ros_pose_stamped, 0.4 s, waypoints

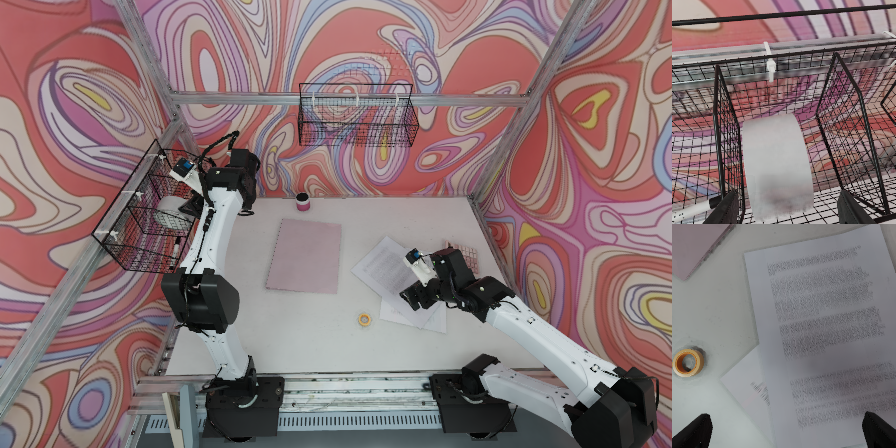R 240 -167 146, 48 33 -82, 56 -83 0, 88. L 386 441 358, 20 92 -34, 98 -21 1, 58. Camera -115 72 873, 63 -2 -78, -2 -100 1
right_pose: {position: {x: 0.2401, y: -0.1666, z: 0.1458}, orientation: {x: -0.911, y: -0.281, z: -0.289, w: 0.091}}
right_gripper: {position: 0.0880}
left_pose: {position: {x: 0.3858, y: 0.4408, z: 0.3580}, orientation: {x: -0.635, y: -0.516, z: -0.449, w: 0.358}}
left_gripper: {position: 0.0582}

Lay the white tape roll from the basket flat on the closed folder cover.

right_pose: {position: {x: 0.2403, y: -0.1665, z: 0.1458}, orientation: {x: -0.910, y: -0.282, z: -0.290, w: 0.091}}
left_pose: {position: {x: 0.3862, y: 0.4621, z: 0.3355}, orientation: {x: -0.598, y: -0.553, z: -0.425, w: 0.394}}
left_gripper: {position: 0.0578}
